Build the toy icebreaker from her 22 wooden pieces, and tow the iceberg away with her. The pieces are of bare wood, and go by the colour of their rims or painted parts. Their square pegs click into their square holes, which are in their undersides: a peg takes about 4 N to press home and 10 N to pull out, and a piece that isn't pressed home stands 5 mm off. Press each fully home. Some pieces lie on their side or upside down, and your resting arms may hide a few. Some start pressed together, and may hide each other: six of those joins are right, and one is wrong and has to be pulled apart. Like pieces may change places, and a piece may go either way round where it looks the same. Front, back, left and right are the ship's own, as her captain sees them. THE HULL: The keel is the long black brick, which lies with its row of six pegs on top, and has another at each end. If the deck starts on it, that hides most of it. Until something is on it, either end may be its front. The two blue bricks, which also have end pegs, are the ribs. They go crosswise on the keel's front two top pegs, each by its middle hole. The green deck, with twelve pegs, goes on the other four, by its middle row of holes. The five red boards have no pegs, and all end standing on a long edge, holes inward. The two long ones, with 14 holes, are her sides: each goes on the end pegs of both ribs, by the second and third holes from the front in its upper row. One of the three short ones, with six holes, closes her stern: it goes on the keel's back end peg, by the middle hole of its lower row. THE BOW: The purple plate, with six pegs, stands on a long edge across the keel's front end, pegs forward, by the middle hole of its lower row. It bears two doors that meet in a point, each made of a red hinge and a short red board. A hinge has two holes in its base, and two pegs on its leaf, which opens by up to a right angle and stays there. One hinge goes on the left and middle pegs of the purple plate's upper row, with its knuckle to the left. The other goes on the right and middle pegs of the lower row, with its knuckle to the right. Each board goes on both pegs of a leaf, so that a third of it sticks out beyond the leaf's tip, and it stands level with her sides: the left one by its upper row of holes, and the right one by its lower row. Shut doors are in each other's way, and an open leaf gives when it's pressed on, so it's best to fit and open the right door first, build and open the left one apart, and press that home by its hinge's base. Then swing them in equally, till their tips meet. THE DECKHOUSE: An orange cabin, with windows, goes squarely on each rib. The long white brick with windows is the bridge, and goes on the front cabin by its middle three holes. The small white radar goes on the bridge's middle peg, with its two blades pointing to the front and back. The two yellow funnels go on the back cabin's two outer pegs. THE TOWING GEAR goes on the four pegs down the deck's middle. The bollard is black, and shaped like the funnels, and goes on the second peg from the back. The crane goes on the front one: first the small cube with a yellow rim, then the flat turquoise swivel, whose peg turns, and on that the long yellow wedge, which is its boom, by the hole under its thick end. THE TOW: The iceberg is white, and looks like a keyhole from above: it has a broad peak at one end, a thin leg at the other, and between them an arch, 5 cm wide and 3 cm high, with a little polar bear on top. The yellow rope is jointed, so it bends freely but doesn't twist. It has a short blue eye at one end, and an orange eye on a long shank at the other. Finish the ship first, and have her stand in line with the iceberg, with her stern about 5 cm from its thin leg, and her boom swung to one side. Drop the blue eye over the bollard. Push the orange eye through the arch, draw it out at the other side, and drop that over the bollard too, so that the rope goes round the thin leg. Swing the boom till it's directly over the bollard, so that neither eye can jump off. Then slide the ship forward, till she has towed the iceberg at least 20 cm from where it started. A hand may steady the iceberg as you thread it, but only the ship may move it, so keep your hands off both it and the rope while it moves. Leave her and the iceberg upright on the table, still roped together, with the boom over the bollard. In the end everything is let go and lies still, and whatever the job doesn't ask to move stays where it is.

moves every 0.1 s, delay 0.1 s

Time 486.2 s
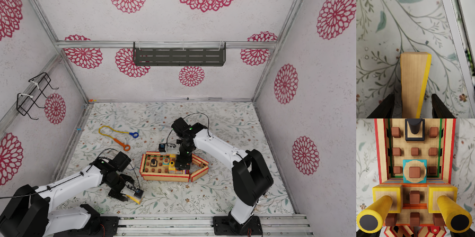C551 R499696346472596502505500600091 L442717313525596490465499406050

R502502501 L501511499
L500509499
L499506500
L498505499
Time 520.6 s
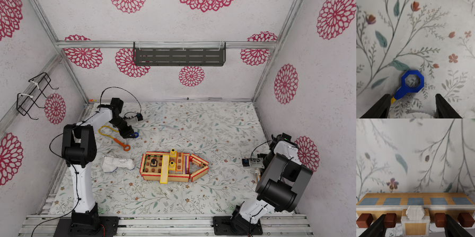C551 R599713338500600501514499599077 L432713399531594514545499411061

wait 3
R500485500
R499472500
R486463512
R471460521
R460467523499499501490
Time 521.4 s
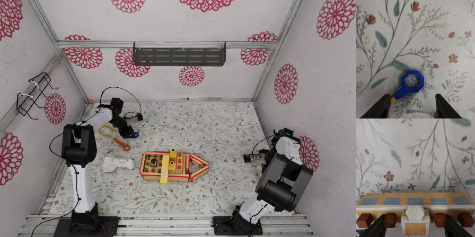C551 R598704344502600503512497599077 L432713399531594514545499411061

R458476519498501502490
R463485512497503503490
R463488511497504503490
R462490512497504502490
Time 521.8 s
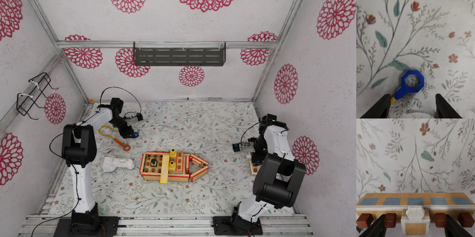C551 R585697353502600504509496600077 L432713399531594514545499411061

R461490512497504502490
R460489511497504502490
R460489509498504502490
R460489508498504502490
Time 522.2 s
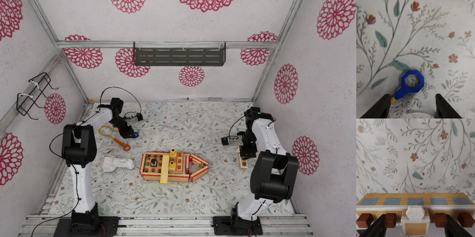C551 R572694359501600503508497600077 L432713399531594514545499411061

R458489505498504502490
R458489503498504502490
R457489501497503501490
R457489499497503501490
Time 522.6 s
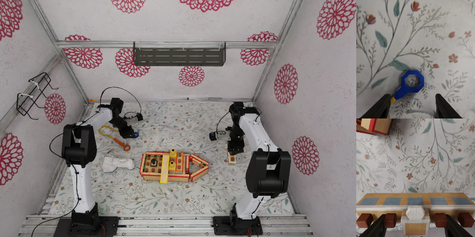C551 R560691362501600504507496600077 L432713399531594514545499411061

R457490497497504501490
R457490495497504501490
R472493494498504501490
R472493493498504501490
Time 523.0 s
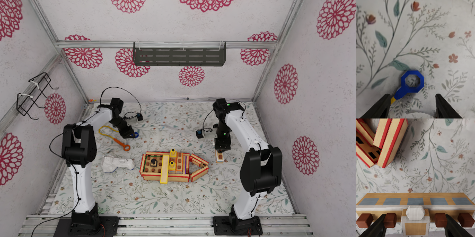C551 R544687363501600503505497600077 L432713399531594514545499411061

R470493491498504501490
R461490491498503501490
R456490488
R458490485498503501490
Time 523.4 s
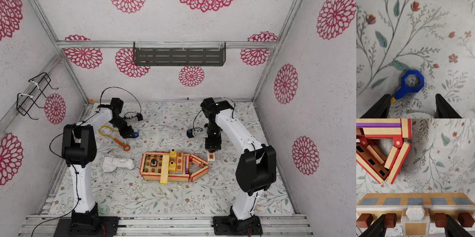C551 R534684361501600503505497600077 L432713399531594514545499411061

R460491483497503501490
R461491481497503501490
R461491480498503501490
R462491478497503501490
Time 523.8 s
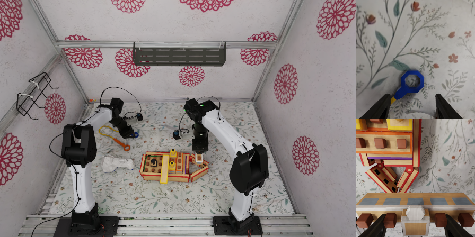C551 R518681357501600503503497600077 L432713398531594514545499411061

R464494476497504501490
R468497478497504501490
R474500479497504501490
R478500483498504501490
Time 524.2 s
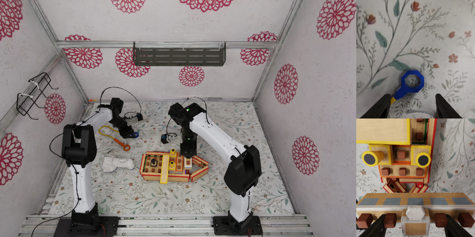C551 R507679350501600503503497600077 L432713398531594514545499411061

R483499487498504501490
R488503492498503501490
R492507495498503501490
R494510497
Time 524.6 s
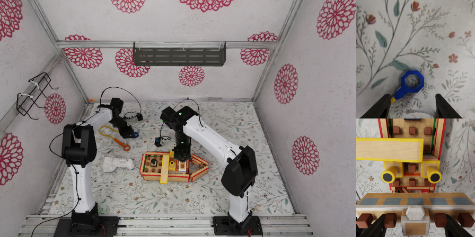C551 R503680347501600502504498600077 L432713398531594514545499411061

R494512497
R494514497
R494514497
R493514498
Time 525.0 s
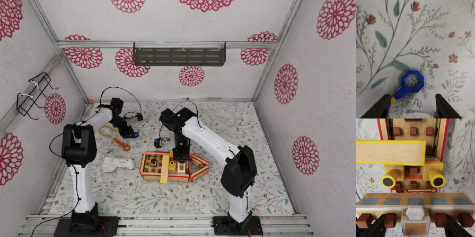C551 R502682346502600502505498600077 L432713398531594514545499411061

R493510499
R494508499
R496506499
R497505499
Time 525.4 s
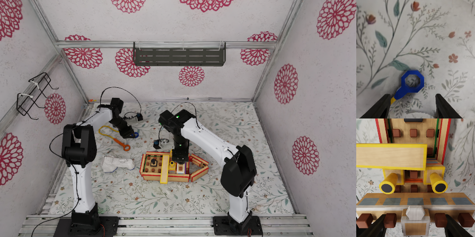C551 R501683347501600502505498600077 L432713398531594514545499411061

R497505498
R497505498
R498505498
R498503499
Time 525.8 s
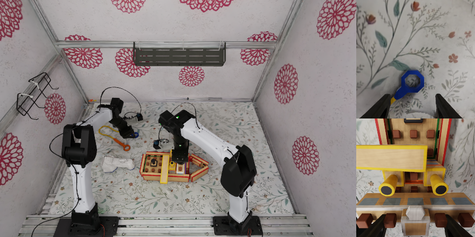C551 R501684346501600501506498600077 L432713398531594514545499411061

hold
hold
hold
hold
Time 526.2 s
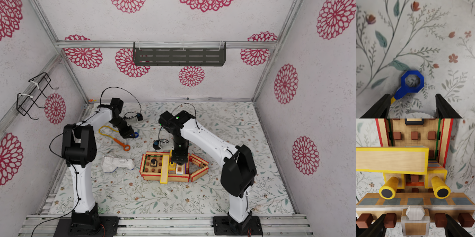C551 R501685346500600501506499600077 L432713398531594514545499411061

hold
R498502500
R497504500
R497504500
R498504500
R500503500
hold
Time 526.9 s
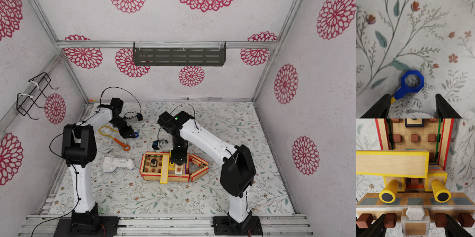C551 R500685346500600501506499600077 L432713398531594514545499411061

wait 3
R500502500
R500503500
R500504500
R500503500
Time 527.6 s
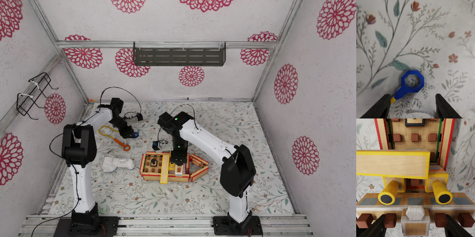C551 R500686346500600501506499600077 L432713398531594514545499411061

hold
hold
hold
hold
hold
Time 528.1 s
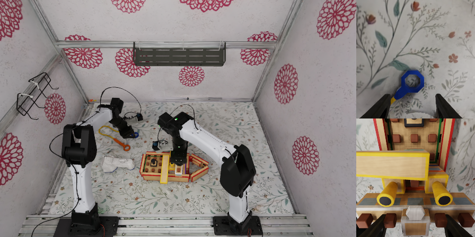C551 R499687346500600501506499600077 L432713398531594514545499411061

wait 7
R502502501
R502505501
R505516499497500497490
R507527496494500494490
R510535493491500491490
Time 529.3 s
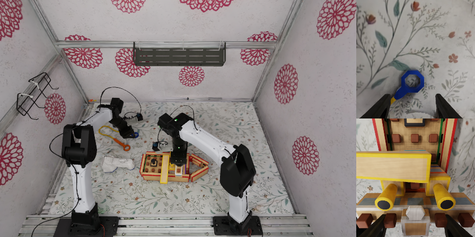C551 R499688346500600501506499600077 L432713398531594514545499411061

R512545491488500488490
R512544491488500488490
R512540490488500489490
R512540490488500489490
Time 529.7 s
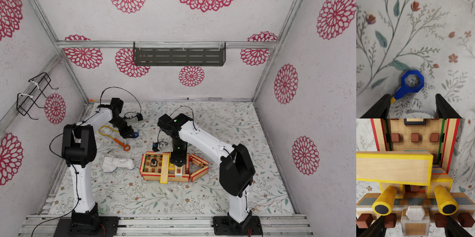C551 R499689346500600500506500600077 L432713398531594514545499411061

R510530493492500492490
R507521495495500495490
R505510498498500498490
R502499501501500501490
R502500501
R502500501
R502500501
R502500501
R502500501
R502500501
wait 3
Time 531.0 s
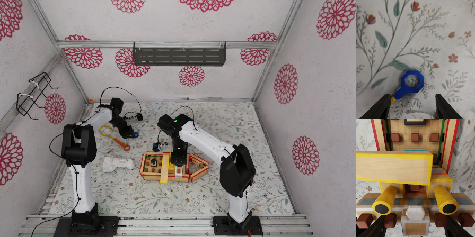C551 R500689346500600501506499600077 L432713398531594514545499411061

hold
hold
R500500500500500500515 L502505501
R500500500500500500515 L504510502
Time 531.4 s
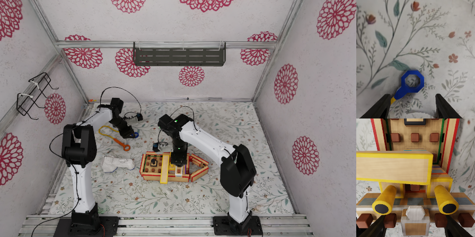C551 R500689346500600501506499600077 L432713398531594514545499411061

R500500500500500500514 L505514503
L506516503
L506518502
L506518502
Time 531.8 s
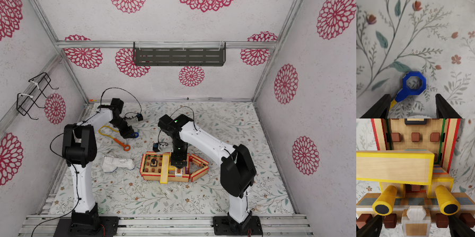C551 R500689346500600501506499600090 L432715399531594515545499411061

L506517502
L507516502
L507514501
L507512501
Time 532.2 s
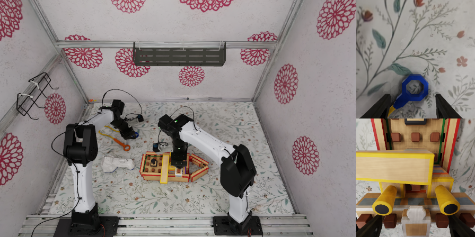C551 R500689346500600501506499600090 L432718400531594515545499411061

L506510501
L505509500
L505509500
L504508499
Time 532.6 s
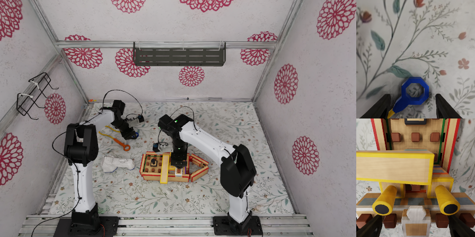C551 R500689346500600501506499600090 L433719400531594515545499411061

L504508499
L502505499
hold
hold
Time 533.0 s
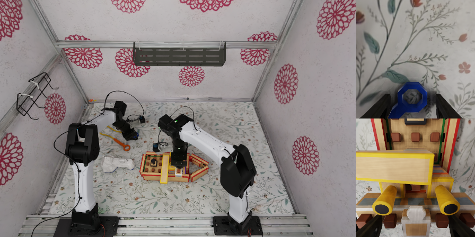C551 R500689346500600501506499600090 L434720400531594515545499411061

L499501500500500501460
L499500500500500501460
L499500499499500500460
L499500498499500500464
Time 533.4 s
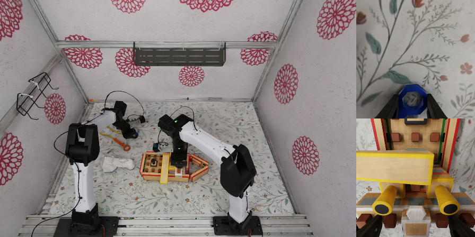C551 R500689346500600501506499600090 L434721400531594515545499411038

L499500498499500500464
L499500499499500500464
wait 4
R500490500 L501485499
R500479500 L502469498
R500475499 L510459493
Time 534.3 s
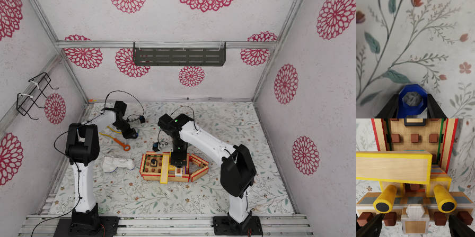C551 R499686347498600503506498600091 L434720399531594513545497411038

R502480496 L517451490
R505486493496499496500 L524447485
R505495494496500496500 L520450490504500500490
R508498492498504498500 L521452488505499499490
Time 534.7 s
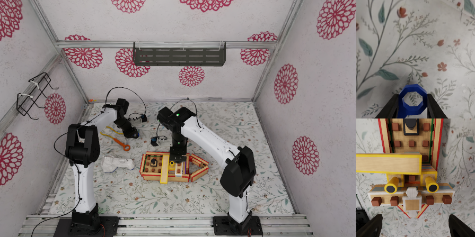C551 R498678347497600504506496600091 L440712395530595510544495410038

R511501489499508500500 L521456484505498500490
R513499487501511502500 L525457478504498500490
R510495490503510503500 L520463481504498499490
R507492492505512506500 L521464479504499499490
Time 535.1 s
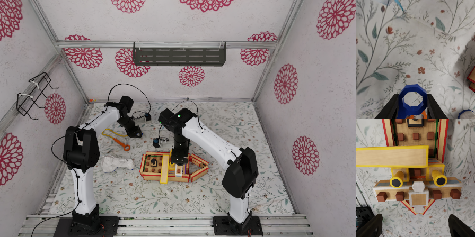C551 R501679344499600502510498599091 L446704390529595510544496410038

R507494493506513507500 L519467475504498499490
R509497491506515507500 L521465471504498499490
R506497494505512506500 L516467478504498499490
R505496495505513507500 L519468477505498498490
